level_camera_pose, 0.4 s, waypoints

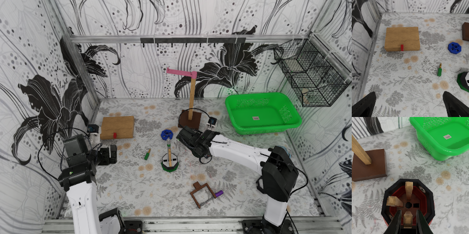R 148 762 489, 34 64 69, 89 0 -45, 23. L -292 678 387, 0 67 74, 100 0 0, 91. Camera 919, 0 78 63, 100 0 0
R537691372534564569589500455023 L427670347500567574600500500091

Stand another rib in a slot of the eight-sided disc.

R537691372534564569590500456023 L427670346499567574600500501091
